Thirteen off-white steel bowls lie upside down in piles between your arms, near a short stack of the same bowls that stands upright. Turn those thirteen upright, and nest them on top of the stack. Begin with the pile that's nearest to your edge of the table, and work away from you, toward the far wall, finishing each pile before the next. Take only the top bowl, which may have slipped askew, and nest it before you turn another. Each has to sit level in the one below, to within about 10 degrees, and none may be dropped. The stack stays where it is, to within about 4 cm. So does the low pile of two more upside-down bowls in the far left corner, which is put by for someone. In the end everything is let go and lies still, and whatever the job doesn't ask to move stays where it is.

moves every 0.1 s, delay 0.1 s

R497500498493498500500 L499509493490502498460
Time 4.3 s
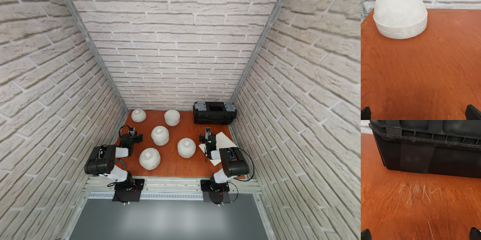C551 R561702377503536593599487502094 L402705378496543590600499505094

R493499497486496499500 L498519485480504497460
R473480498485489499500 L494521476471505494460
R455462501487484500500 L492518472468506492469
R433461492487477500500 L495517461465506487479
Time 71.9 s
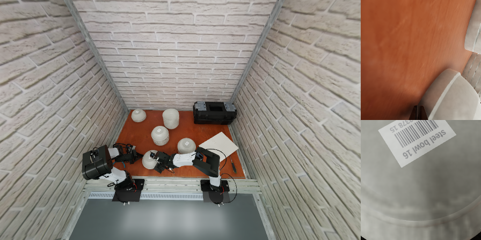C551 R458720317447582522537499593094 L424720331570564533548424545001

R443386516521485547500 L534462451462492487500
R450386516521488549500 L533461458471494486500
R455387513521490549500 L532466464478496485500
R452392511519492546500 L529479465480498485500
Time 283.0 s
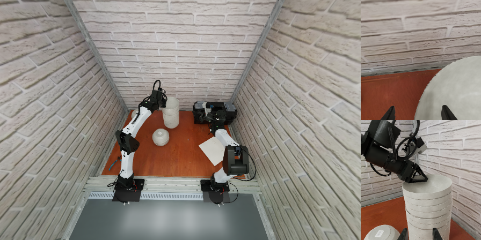C551 R524635384412490547547501588023 L463646422508554584599502490052

R492512506491505504500 L479467427487519517540
R484525509484507507500 L466472422483532525522
R469544509474509510500 L456500433481543528505
R461556509468509511500 L451530445479548529500
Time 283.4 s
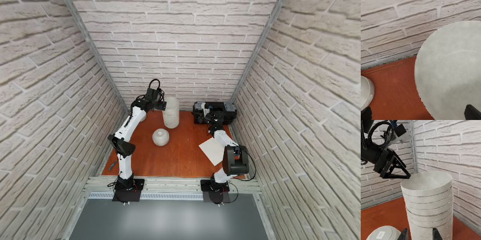C551 R519641385414492551549513586023 L456638406515565575593516468092

R458566507465511510500 L457561448477551524500
R460573508464512509500 L469574448476554518500
R461579506464513506500 L479574443480555508500
R462580503466513504500 L484563441486554499500
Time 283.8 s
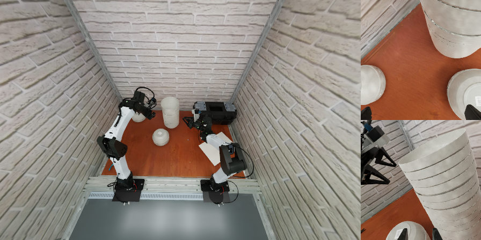C551 R503661383417504556552545573023 L440663395525585546566520427093

R462574501472512502500 L490555438492548490500
R462570499476510500500 L497548441497543484500
R466558502483508499500 L506541450500532483500
R471546504488506499500 L512534461501523484500
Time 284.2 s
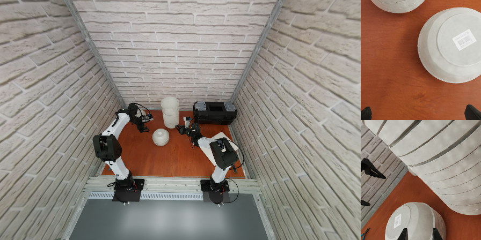C551 R490684380421521557556562554023 L433687377544588519535503406093

R477530507494504500500 L517521472501514488500
R480518510498502501500 L517511479500508491500
R486504511 L515498486500505493500
R490497510503501502500 L511492488500503494500
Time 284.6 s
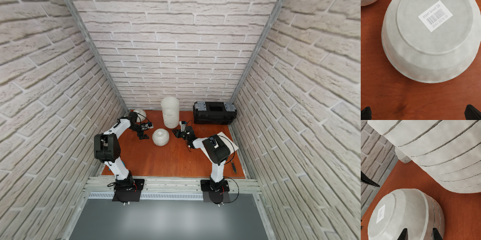C551 R484694380423527557559565548023 L434697372551585514527500404092

R493495507503501502500 L510488488500503495500
R494496507 L510489486498502495500
R494497506 L510489484497502495500
R493498505 L510489484497502495500
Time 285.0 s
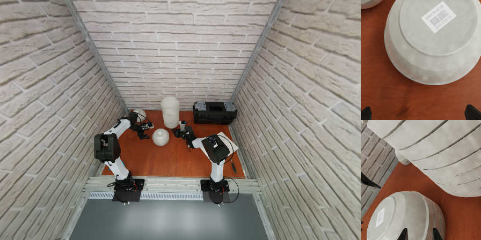C551 R484693380423526558558565549023 L435697373552584516526502403092

R494499504 L508490485497502496500
R497501502 L505494488497501497500
L503499492497501498500
L501502495
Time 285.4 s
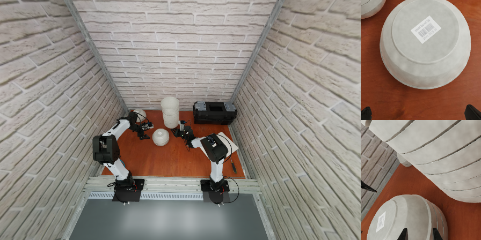C551 R483693381422525558558565550023 L437694370555582514525500403093

L500502498
hold
L499502501
L499501501
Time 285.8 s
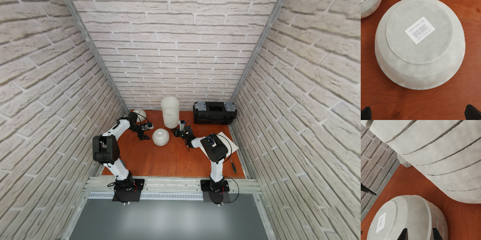C551 R483693381422524558558565550023 L437694369556582513524499403093

hold
hold
L499501501
hold
L499501501
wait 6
R500510497502501501500 L502516508503499500500
R500520495505501503500 L504531514506497500500
R496537495503502502500 L508543511504497500500
R492549493499501500500 L512545509502498500500
R487540494498500499500 L513533507501499501500
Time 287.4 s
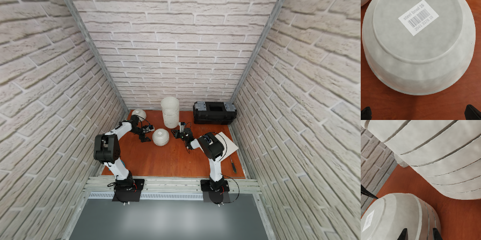C551 R482704382423524560558565549023 L439705369556582513524498403093

R486527496499499499500 L512524504500499501500
R490507500 L507513504
R493495502503500502500 L502508503
R497493500 L499505503
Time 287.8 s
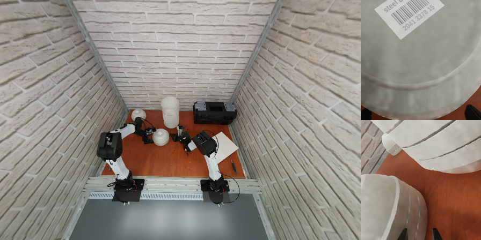C551 R479712381423526558559565548023 L442710369556582512524498403093

R497496499 L499505502
R498498498 L499505501
R498498498 L499505501
R498499498 L499504501
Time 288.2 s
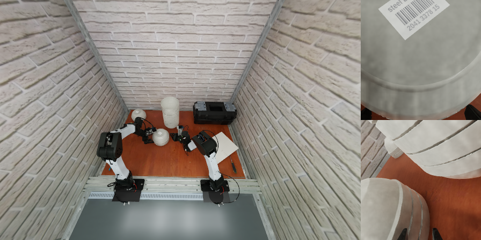C551 R479711381423525559558565549023 L442711369556582513525499403093

R498500498 L500502501
hold
hold
hold
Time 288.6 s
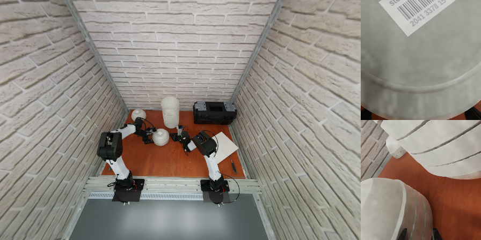C551 R478710381423524559558565549023 L442711370555583513525499403093

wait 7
R498501497 L505500500501502500500
R494501494499498500500 L509500500502503500500
R487499487500494501500 L513497502503504498500
R481496481500490502500 L515495503504504496500
R477494476500487502500 L521489503504505491500
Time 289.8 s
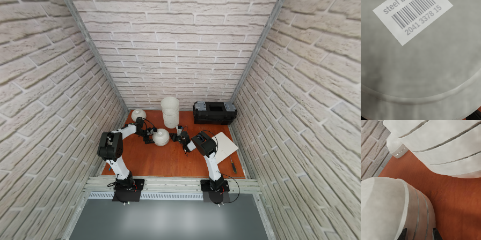C551 R477710380423524559558565549023 L443711370555583513524500403093

R470492469501483503500 L529483504505507487500
R470492469501483503500 L529483504506507487500
R471492470501483503500 L528483504505507488500
R471492470500483503500 L528484504505507488500
R471492470501483503500 L528483504505507488500
R471492470501483503500 L528483504505507487500
R471492470501483503500 L528484504505507488500
R471492470501483503500 L528484504505507488500
R471492470501483503500 L528484504505507488500
R480495479500488502500 L519488503504505491500
R489497488500493501500 L511493502502503494500
R497499496500497500500 L503497500500501497500
R505501503499501500500 L496500499499499500500
R506501503 L494500499499498499500
R507502504500501500500 L492501500498498499500
R505502501 L495501499
R502503498 L497501499
R502503498 L499499500
R503503499 L499498500
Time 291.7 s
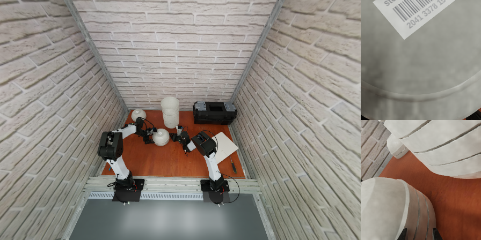C551 R477710380423524559558565550023 L443712370555583513524499403093

R504503499 L499498499
R504504499 L499498499
R504504499 L499498500
R504503499 L499498500
R504503500 L499498500
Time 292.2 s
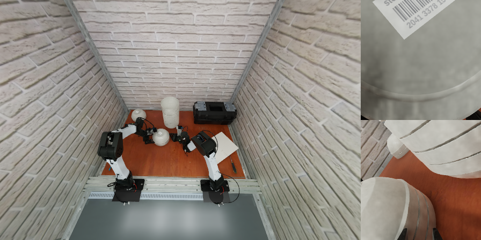C551 R478710380423524559558565549023 L443712370555583513524499403093

R502502500 L499498501
L499498501
L500498502
L501498502
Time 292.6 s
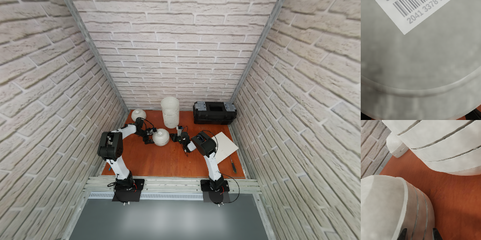C551 R478711380423524559558565549023 L442712369555583513525498403093

L501498502
L501498502
L501498502
L500498502
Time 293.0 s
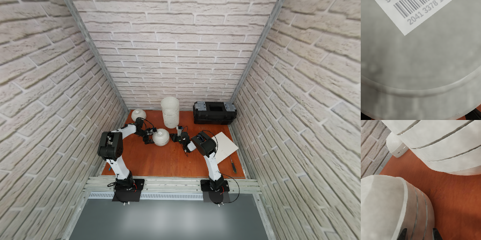C551 R478711380423524559558565549023 L442712370555582513525498403093

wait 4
R498500498500499500500 L504500500502502500500
R496500496 L508499500502503500500
R489498489500494500500 L513497501503504499500
R483495484500491501500 L516495503504504497500
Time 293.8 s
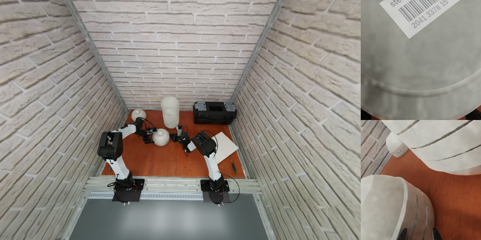C551 R478711380423524559558565549023 L443711370555582513525498403093

R477493478500487502500 L523489504506506493500
R471491472501484503500 L528483505507507488500
R471491472501484503500 L528484505507507489500
R472491473501484503500 L527484505507507489500
R472491473501484503500 L527484505507507489500
R472491473501484503500 L527484505507507489500
R472491473501484503500 L527484505507507489500
R472491473501484503500 L527484505507507489500
R472491473501484503500 L527484505507507489500
R472491473501484503500 L527484505507507489500
R470480470501478509500 L530473504506507487500
R469469467501471514500 L532462502506506485500
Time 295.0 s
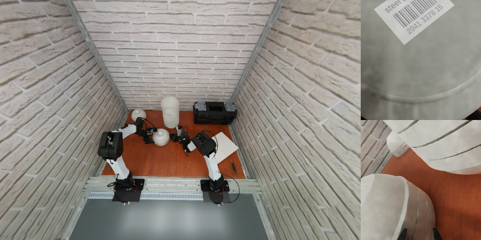C551 R478711379422524558557565550023 L443711370556582512524498403093

R472453463500464520500 L536453498506507482500
R474439459499460524500 L539447495508507480500
R480430457496459525500 L544431497515508475500
R485424456494459525500 L548418500522509471500
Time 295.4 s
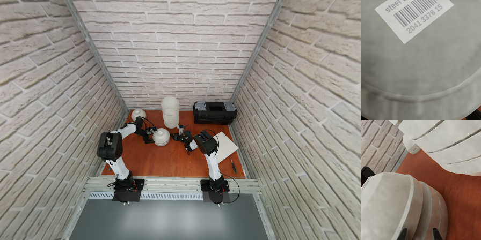C551 R479704378411513544538576553023 L445705368560579512524497403093

R489420455492461523500 L550412496524510467500
R490416454492464521500 L549413491525511466500
R490415453493467519500 L547417488524511466500
R491416453493469518500 L546419485524512467500
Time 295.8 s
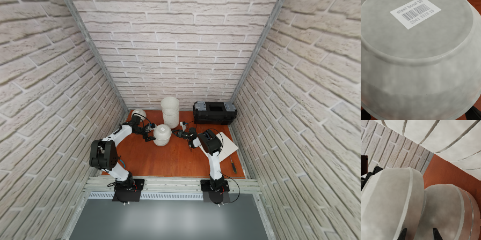C551 R484689376404499529513588545023 L452686367574563524525508403094

R491421453492473516500 L546419484524513467500
R491427454490476513500 L546417482525514468500
R491434458486481511500 L545415480526515469500
R490443462482485509500 L544413477527515470500
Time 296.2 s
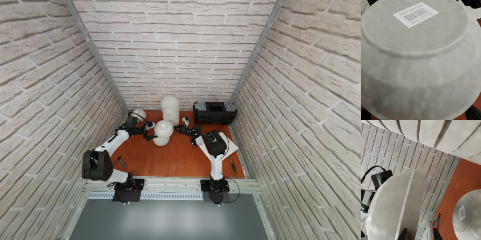C551 R488669374404484524494593536023 L457671365584543533529516406094

R486454462479487506500 L543412474528515471500
R482463463477488504500 L542411473529515473500
R478469466475490502500 L541409473529515473500
R475476469472492501500 L541408473529516474500
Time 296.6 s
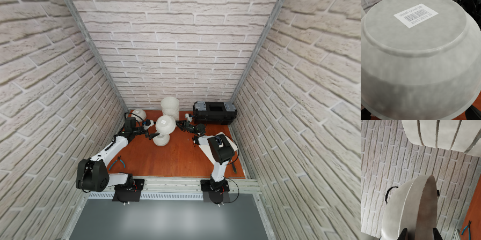C551 R493650372408474531482595526023 L463658363590522538534519408094

R472483475469495499500 L539403472529517473500
R469491479466497498500 L538398471530518473500
R465508485461500496500 L534405473528521475500
R461526491455502494500 L530414476525523477500
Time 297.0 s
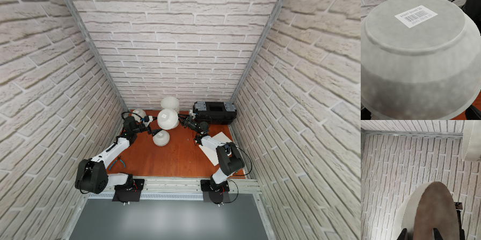C551 R496630372419466548470594517024 L469643364593501536536517408094

R456546494452502493500 L524426482521524481500
R453560497451502492500 L519432485520524484500
R449573495455496489500 L514440490521519488500
R446585494459491486500 L510445495521513490500
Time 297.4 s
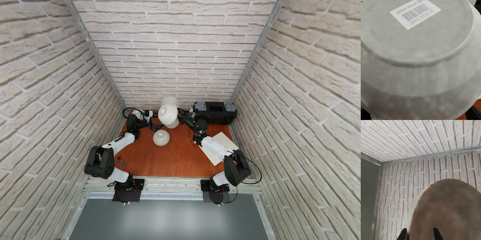C551 R493619373432465564457590503024 L473641370597491521521504402094

R451592493464488482500 L508444489524507492500
R456594493468486480500 L507442485526503492500
R458594491470485478500 L506441483527500492500
R459594491471484478500 L507440483528499492500
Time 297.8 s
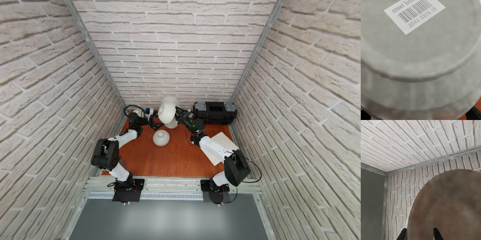C551 R492618373434466567452588498024 L473642371599491514514499401094

R459595492471485477500 L507440483529499492500
R459595492471485477500 L507440484529499492500
R459595492471485477500 L507440484529499492500
R459595492471485477500 L507441484529499492500
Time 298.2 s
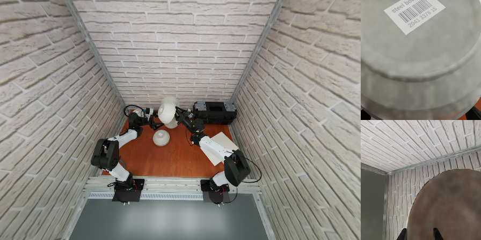C551 R491618373434466567452588498024 L473642371599491514514499401094

R459596492471485477500 L507441484529499492500
R459596492471485477500 L507442484529499492500
R459596492472485476500 L507442484529498492500
R461593492471485476476 L507442484529498492500
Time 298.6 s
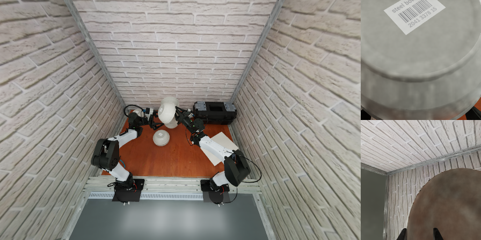C551 R491618373434466567451587497024 L473642371599491514514499401094

R462591492471484476476 L507442484529498492500
R461595492470484475490 L508441483529498492500
R461596492470483476495 L507441484529498492500
R470570495478487481495 L504455488524498494500
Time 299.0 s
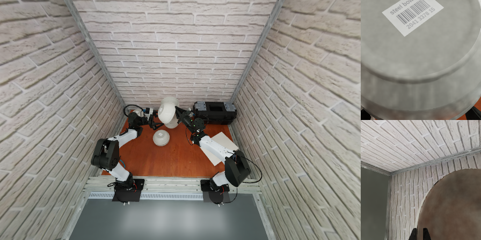C551 R492615373436464568450587500006 L473641371599491513513499401094

R478544499485491487495 L501470492519498495500
R487518495494494491495 L495484494513498496500
R496490491503496496495 L490498495508499497500
R493488484511492485495 L479497502505498496500
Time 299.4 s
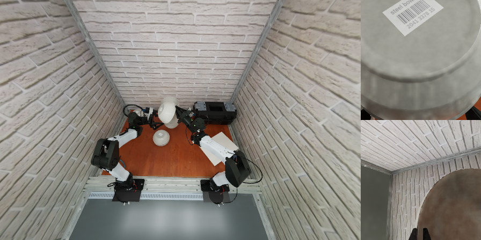C551 R493613373436462567450587501006 L473640371599489512512501401094

R490487479519488475495 L468497510502497496500
R486490472526484465495 L461491538497490497500
R484489465532481461496 L458486563492484498500
R484484457538480462496 L470486568490482501500
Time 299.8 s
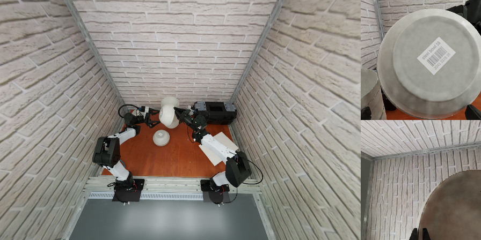C551 R489617371420476555477597508005 L464635378598487515516504401093

R484485453540479463496 L479494565486482503500
R486492452540480465496 L487507554484482506500
R487497451540480465496 L490516548483483509500
R489502452539481467496 L493524537483484512500
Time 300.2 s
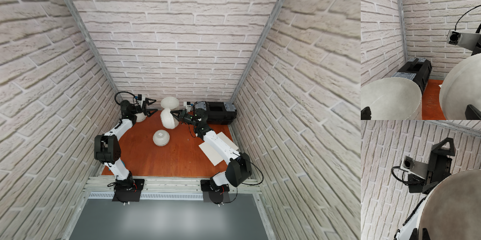C551 R484621363406497533509593536005 L460625393596491528528501404093

R489505452538481467496 L495529528483486514500
R489512453537480467496 L497534515483488517500
R491519457536480467496 L500537505483490520500
R492529462535480465496 L504540491484494523500
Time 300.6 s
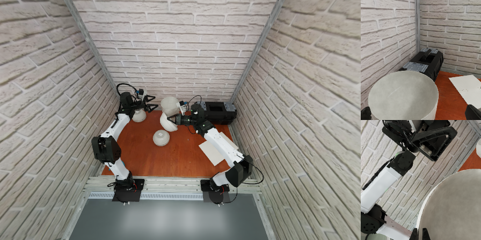C551 R479625352404520518527570566005 L460624398592506539539497408093

R493538467535481463496 L505541480484497525500
R495539471535482463496 L504543466484500527500
R497536474536481463496 L504543456485503528500
R499529478535482466496 L507539447487506528500
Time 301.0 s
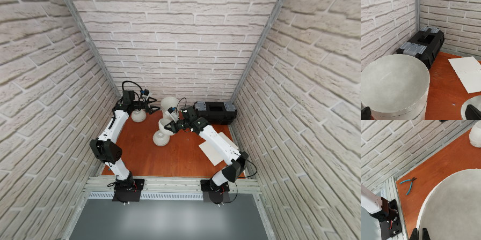C551 R474640343415551511532536587005 L464629390588530536539497408093

R500523482534483469496 L509532441490508527500
R500512485527486478496 L514523448494508520500
R498502488520489486496 L518515458498506513500
R499492493514493494496 L510511476499503507500
